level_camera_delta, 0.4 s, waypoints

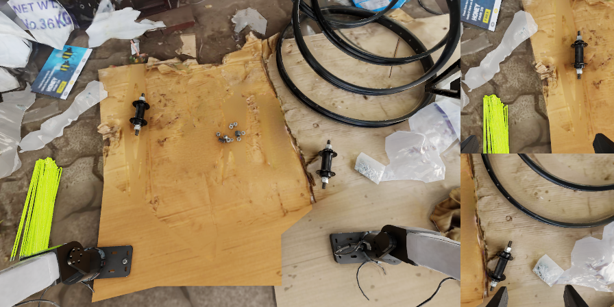R 381 264 226, -6 90 43, 99 1 11, 47. L -411 240 178, -4 87 49, 100 1 6, 95. Camera 547, 1 94 35, 100 -1 0

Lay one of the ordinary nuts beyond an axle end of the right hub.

R362575511488467496473
